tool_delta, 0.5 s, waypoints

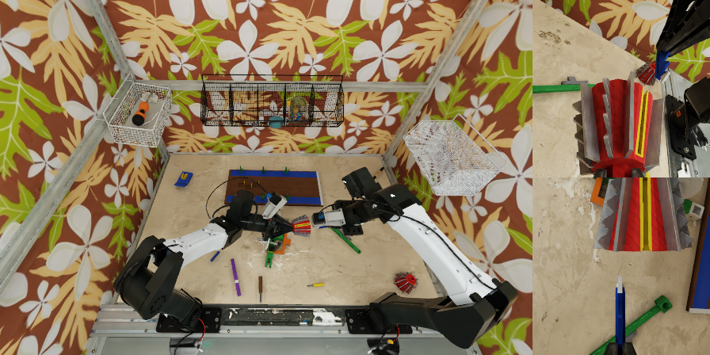R 211 653 339, -35 92 19, -12 -24 96, 4. L 81 696 353, 96 27 1, 14 -48 -87, 16. Camera 874, 1 78 63, 100 -1 0

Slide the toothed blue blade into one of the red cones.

R505510497496500500496 L503503498500501501484
